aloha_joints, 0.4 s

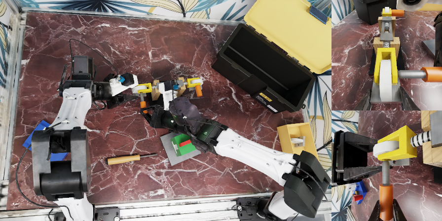R joints 50 114 74 3 -8 56, 336 124 102, 40 69 -60, 11 -69 -72, 17. L joints 1 117 74 -28 61 70, 410 161 81, 15 -88 -46, -99 -17 -1, 40. Camera 153 197 857, 23 -18 -96, -4 -98 17
[0.012, 2.040, 1.286, -0.484, 1.068, 1.214, 0.42, 0.867, 1.981, 1.284, 0.053, -0.134, 0.986, 0.18]

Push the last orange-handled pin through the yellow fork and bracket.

[0.012, 2.040, 1.286, -0.485, 1.068, 1.214, 0.00, 0.865, 1.987, 1.282, 0.071, -0.132, 0.992, 0.00]
